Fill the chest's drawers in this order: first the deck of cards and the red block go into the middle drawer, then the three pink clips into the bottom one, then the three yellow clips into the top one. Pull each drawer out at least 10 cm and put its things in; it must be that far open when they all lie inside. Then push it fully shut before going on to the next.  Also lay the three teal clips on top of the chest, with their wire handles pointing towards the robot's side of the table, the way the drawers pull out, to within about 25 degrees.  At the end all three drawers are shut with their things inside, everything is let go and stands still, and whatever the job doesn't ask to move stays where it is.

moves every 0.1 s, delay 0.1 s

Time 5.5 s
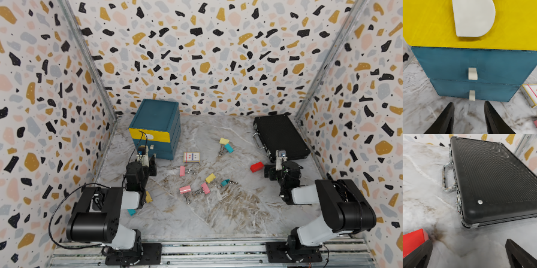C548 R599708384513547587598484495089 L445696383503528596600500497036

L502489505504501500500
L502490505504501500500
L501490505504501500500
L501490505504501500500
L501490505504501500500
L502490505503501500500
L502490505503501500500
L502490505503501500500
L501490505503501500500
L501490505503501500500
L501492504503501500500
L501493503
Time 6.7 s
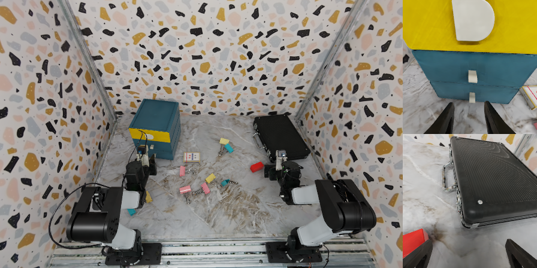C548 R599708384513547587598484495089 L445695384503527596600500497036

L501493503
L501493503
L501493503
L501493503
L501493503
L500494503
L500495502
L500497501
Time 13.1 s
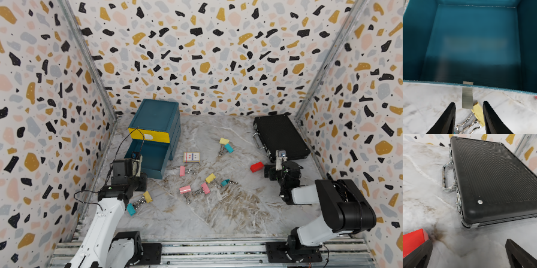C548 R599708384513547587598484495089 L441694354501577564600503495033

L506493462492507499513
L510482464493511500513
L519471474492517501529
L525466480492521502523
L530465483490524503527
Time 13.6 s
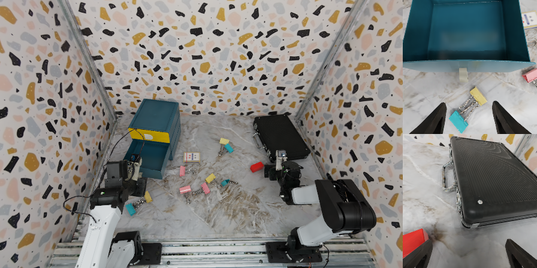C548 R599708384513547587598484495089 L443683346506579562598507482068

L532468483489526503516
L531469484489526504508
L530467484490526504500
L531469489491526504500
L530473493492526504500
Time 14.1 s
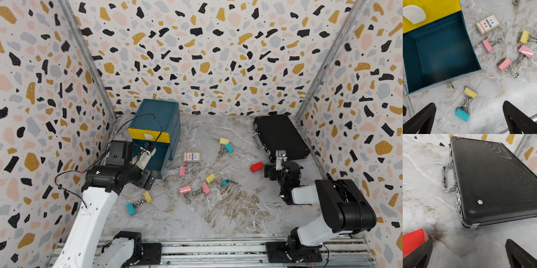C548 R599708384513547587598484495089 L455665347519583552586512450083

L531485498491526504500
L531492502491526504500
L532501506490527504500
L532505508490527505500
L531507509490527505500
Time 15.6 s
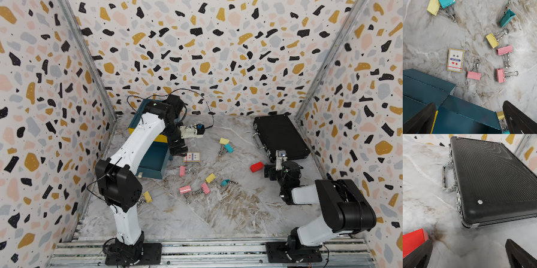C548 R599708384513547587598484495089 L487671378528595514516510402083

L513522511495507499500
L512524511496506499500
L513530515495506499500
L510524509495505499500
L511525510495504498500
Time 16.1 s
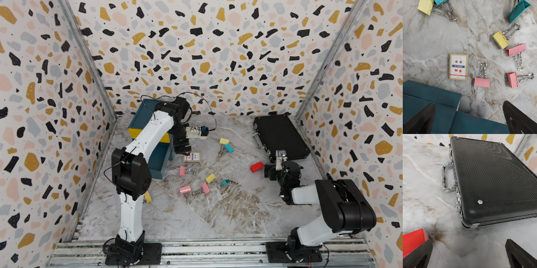C548 R599708384513547587598484495089 L491682387526596509509507401083

L511524512495504498500
L512529517495505498500
L510524511495504498500
L509524508495503498500
L508519508496502498500
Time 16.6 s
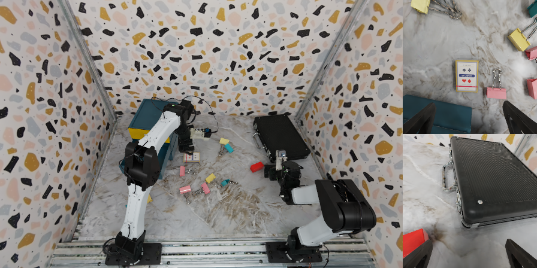C548 R599708384513547587598484495089 L494693395525597507503506400083

L509517511497502497500
L508518509496501497500
L506519501495501498500
L505516496494500498500
L504514493494500498500
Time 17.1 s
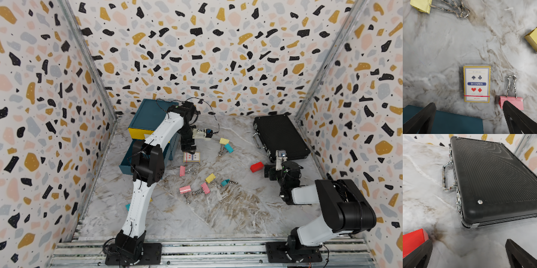C548 R599708384513547587598484495089 L496699401526596508501508400083

L503514492494500498500
L503515490493500498500
L503517488492500499500
L502518485491500499500
L502519484491500499500
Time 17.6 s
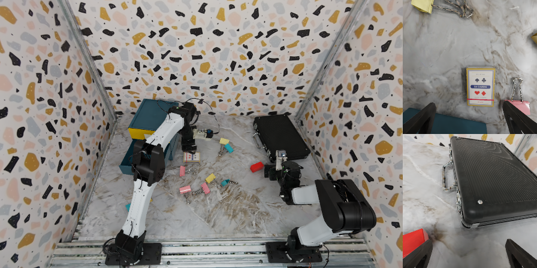C548 R599708384513547587598484495089 L496701402526596509501509400083

L502516484491500499500
L502511485492500499500
L503508487493500498500
L502508487493500498500
L502508486493500498500
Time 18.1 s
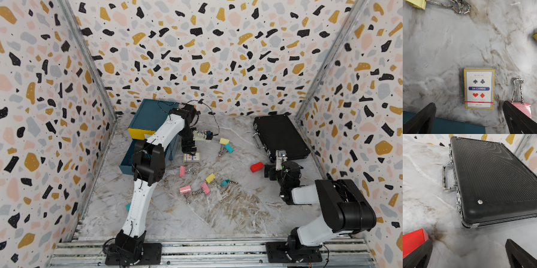C548 R599708384513547587598484495089 L496703402525596508501508400083

L502508485492500499500
L502508485492500499500
L502506486492500499500
L502506486493500498500
L503506487493500498500
L502505487493500498500
L502506486493499498500
L502506486493499498500
L502506486493499499500
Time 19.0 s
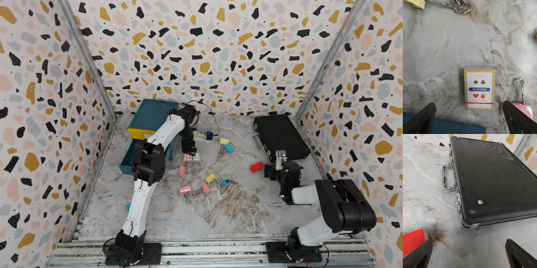C548 R599708384513547587598484495089 L496704402525596508501508400083

L502504486493500498500
L502504486493500498500
L502504486493500498500
L502504486493499498500
L502504486493499498500
L502504487493499499500
L501503489494499499500
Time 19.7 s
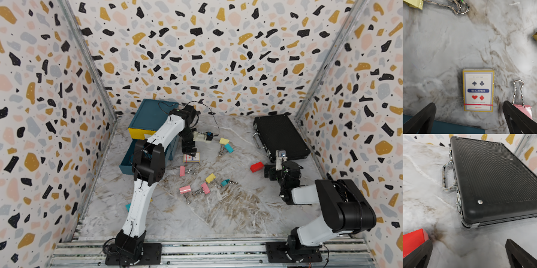C548 R599708384513547587598484495089 L497704401526596507501507400083

L501503489494499499500
L501503489494499499500
L501503489494499499500
L501503489494499499500
L504509493496499499500
L507516498498499498500
L507528497498499499500
L508537495497499499500
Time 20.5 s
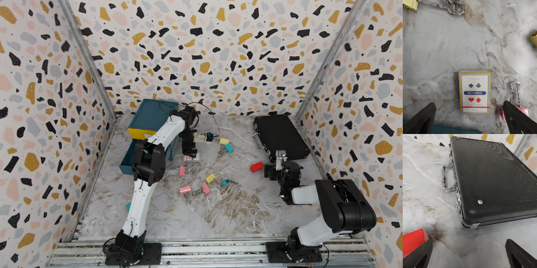C548 R599708384513547587598484495089 L498707399527596504500504400083

L507538493496499500500
L507535493495498500500
L506527494496498499500
L505522494496498499500
L504518494497498499500
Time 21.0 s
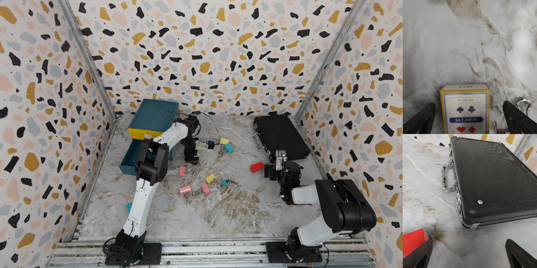C548 R599708384513547587598484495089 L499719396526596499501498400083

L503516494497498500500
L502513494497498500500
L502509496
L501508496498499500460
L501508496498499500460
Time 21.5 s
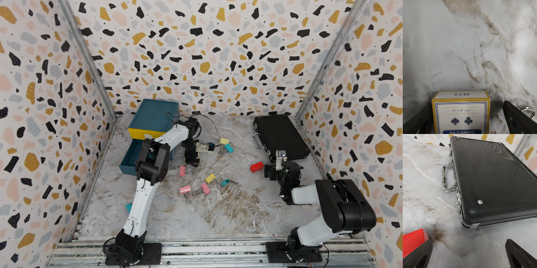C548 R599708384513547587598484495089 L500721396527596499502498400064

L501508495497499500460
L500508494497499500460
L500508494497499500460
L500508494497499500460
L500508494497499500490
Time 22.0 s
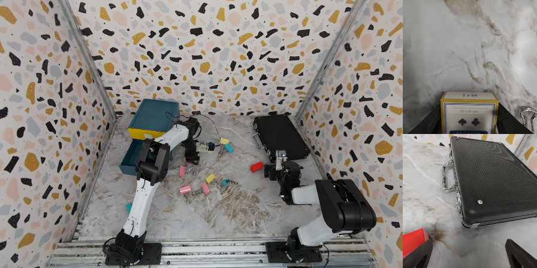C548 R599708384513547587598484495089 L500721396527596499502498400059

L500508494497499500490
L500508494497499500490
L500508494497499500490
L500508494497499500490
L500508494497499500490
L497500492496500501490
L495493490495500503490
L494473493498499502490
L494454498501498501490
L491437491504496500490
L487424481505494499490
L481416468504492499490
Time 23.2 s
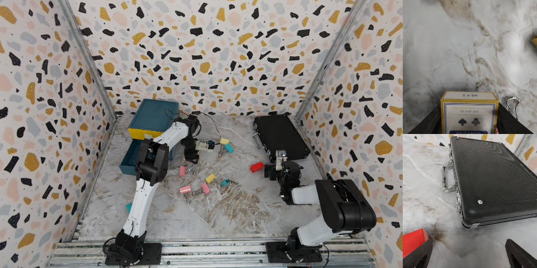C548 R599708384513547587598484495089 L499712393526596497504496400059

L484435474503494500490
L482442472502493500490
L481448469501492501490
L478441463500490501490
L475429466504486499490
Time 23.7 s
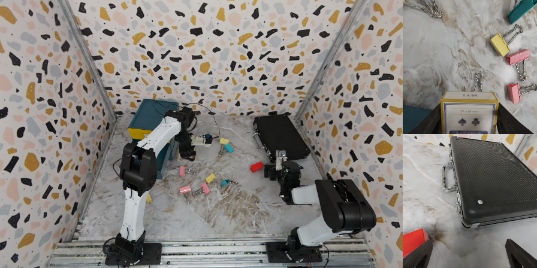C548 R599708384513547587598484495089 L494691382528596500511497401059

L471425469507483497490
L464435473507479497490
L458446477506476497490
L455460482505473497490
L455467485505473497490
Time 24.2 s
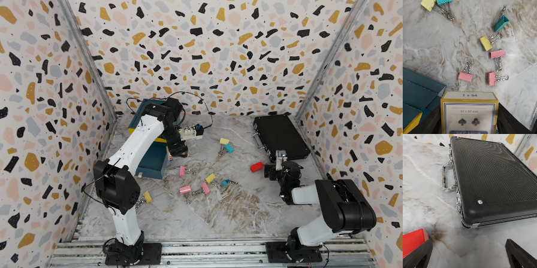C548 R599708384513547587598484495089 L483668372532594514533502406059

L457469487505473497490
L458467490507473496490
L458467493509472496490
L458467495510472496490
L459472502511472496490
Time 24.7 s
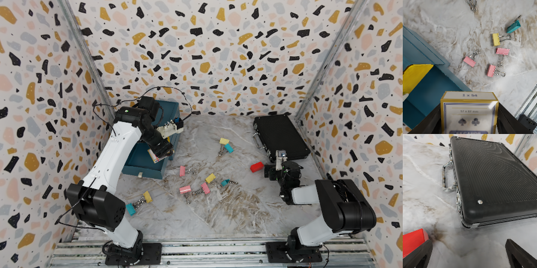C548 R599708384513547587598484495089 L468658367530591528562503422059

L460477509513472495490
L460489517513472495490
L461495523513472496490
L461501528514472496490
L461504531514472497490
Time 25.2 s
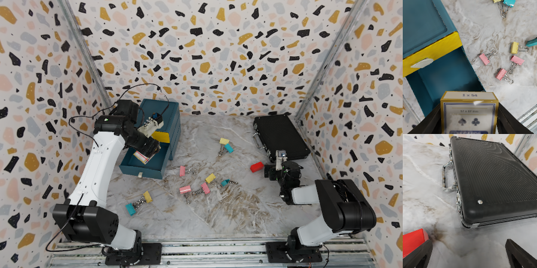C548 R599708384513547587598484495089 L455660370524588541585501447059

L471497525514479498490
L471496525514480499490
L471496524514480499490
L473495520512482500490
L473495520512483500490
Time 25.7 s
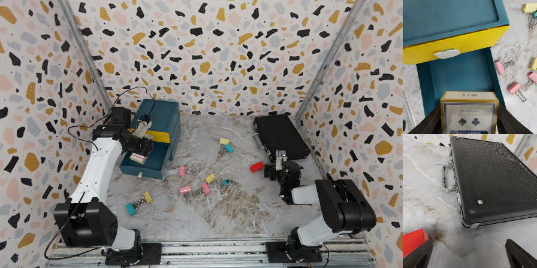C548 R599708384513547587598484495089 L445669375517586548595499468059

L475492520513485501490
L477492518512487501490
L481493514510490502490
L485492512510492503490
L487494509509493503490
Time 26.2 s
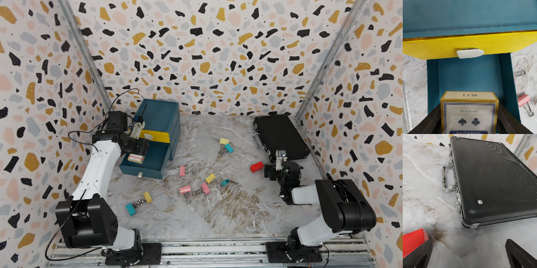C548 R599708384513547587598484495089 L441673378513584552598497479059

L487494508508494503490
L487490508508494503490
L488489508509495503490
L489491507508496503490
L490493505507496503490
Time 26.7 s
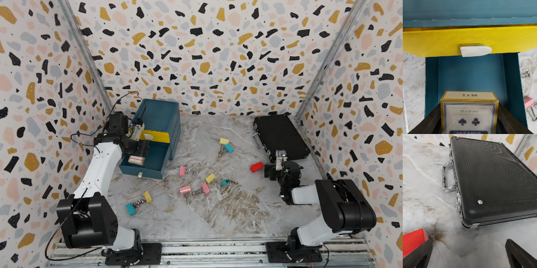C548 R599708384513547587598484495089 L441677378513585552598497481059

L490489505508496503490
L490486506508496503490
L490484507508496504490
L490482507509496504490
L490482507509496504490
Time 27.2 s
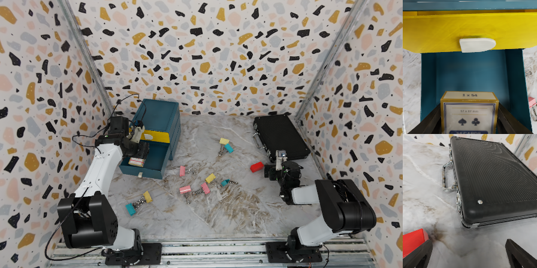C548 R599708384513547587598484495089 L440678378512585551598497482059

L490482507509497503490
L491482506508497503490
L491483506508497503490
L491483506508497503490
L491483506508497503490
L491482506508497503490
L491483506508497503490
L491483506508497503490
L491483506508497503490
L491483506508497503490
L491483506508497503490
L492484505507497503490
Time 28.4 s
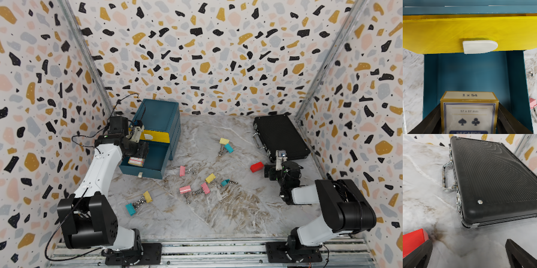C548 R599708384513547587598484495089 L439677379511584553598498483059

L494488505506498503490
L497493503503499502490
L498496503
L498497502
L499497502
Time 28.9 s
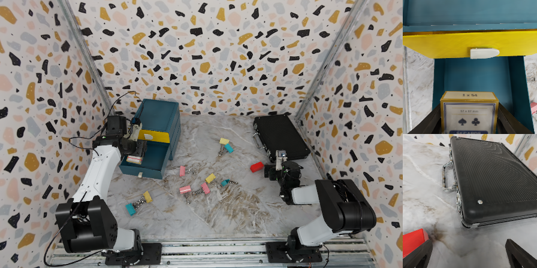C548 R599708384513547587598484495089 L438675379509582556599500484059

L499497502
L499497502
L499497502
L499497502
R502501498498496500500 L499501506504500501490
R503503496497491500500 L498505510506500501490
R517503492495492500500 L498514509505500501490
R527501489495493500500 L499522505
R526500488495495500500 L499520503
R525493490496496501500 L499520503
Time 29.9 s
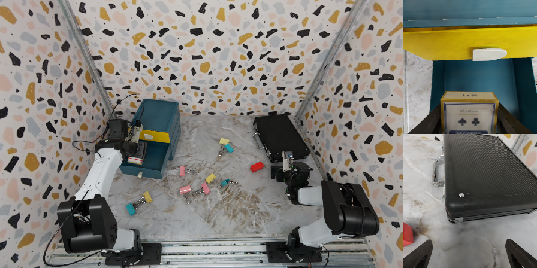C548 R610708381512551585599485496089 L438680381508580559599501484059

R524486493497497501500 L498519503501499500490
R527477495499498501500 L498521502
R522479498 L498518502
R513475498499497500500 L499518501499500500490
R507470497498497501500 L499519501
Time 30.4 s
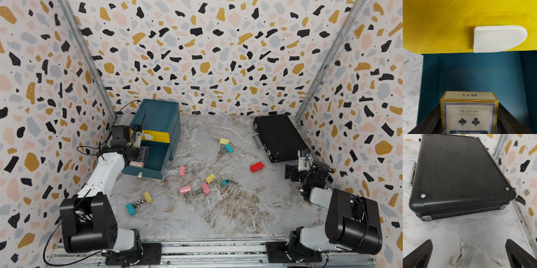C548 R621702378513552584599486493089 L438686381508580560599502485059

R508459497499499501500 L499522500498500500490
R506468498 L499520499497500500490
R500472495497499501500 L499518499497500499490
R495475491495498502500 L500516499497500499490
R494464490496499501500 L500518498497500499490
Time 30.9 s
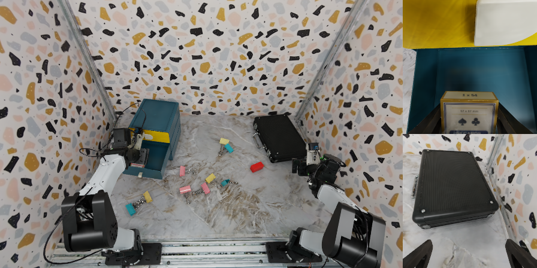C548 R624689378514552584599486493089 L438689381508580560599502485059

R489460482 L501517497496500499514
R484468473 L501514498496500499513
R482480467496501502500 L501511499497500500512
R478490464496501502500 L501511498497500500500
R476495463497501501500 L501512497496500499500
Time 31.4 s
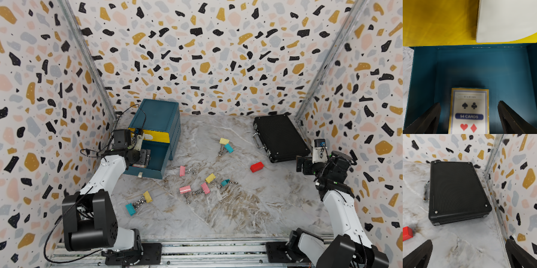C548 R619674370514549586598485492089 L438691381508580560599502485071

R476499462 L501512497496500499500
R476506461497501501500 L502509489492500499500
R477509462496501502500 L503505481488500498500
R482510469496501502500 L502490484490500498500
R487509476496501502500 L501474491494500499500
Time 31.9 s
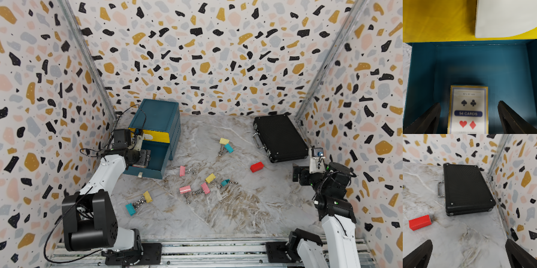C548 R609669356513544589598483494089 L438690379508582556599500485071

R491510482496502502500 L501463496498499499500
R494510487496502501500 L501474495
R495506490498501501500 L510478495499501499500
R496504492 L519481497500503499500
R496503493 L519485498500503499500
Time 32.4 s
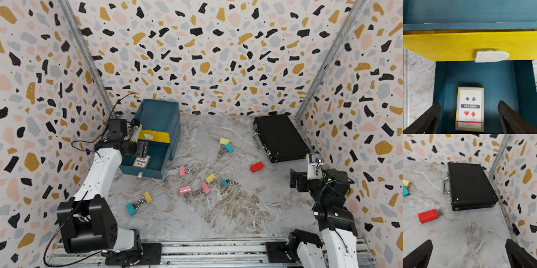C548 R606670352513546588598483494089 L438677381508580560599501485071

R497503495 L529490498500505499500
R500503496 L536499496499507498500
R501503497 L545505495499509498500
R500502497 L532506495499506499500
R500501498 L531507496499506499485
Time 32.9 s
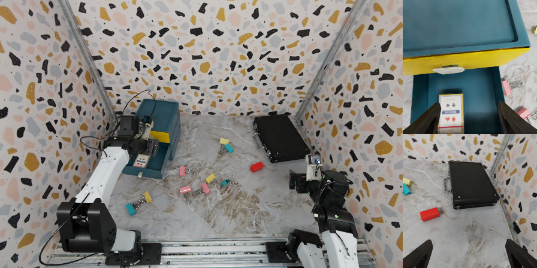C548 R605670351513546588598484494089 L453673382516577561597500474071

R500501498 L533508497499506499485
R500501498 L541510497500508499492
R500501498 L535511497499507499500
R500501498 L534513498499506499500
R500501498 L535513499499507499500
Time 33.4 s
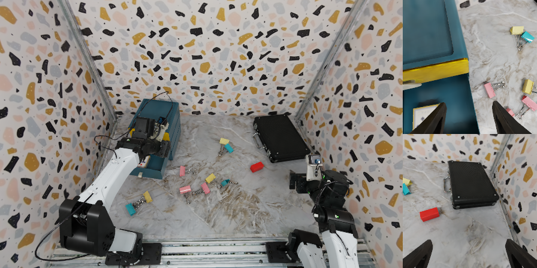C548 R605670351513546588598484494089 L466672381524575561594499465057

R500501498 L543515499499509499500
R500501498 L534517499497507500500
R500501498 L534518500497507500500
R500501498 L536516500498507500500
L544515500499509500500
